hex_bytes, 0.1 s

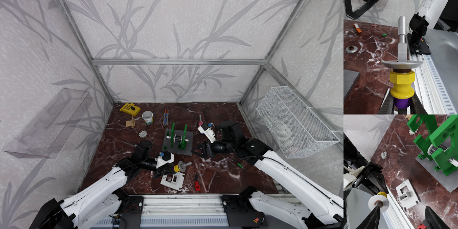R 123 567 252, -79 59 16, 57 60 56, 63. L 11 637 180, 93 36 -11, -4 -18 -98, 22. Camera 800, 0 77 64, 100 0 0

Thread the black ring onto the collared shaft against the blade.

85885280E7CC80B805565800800800800800800E25
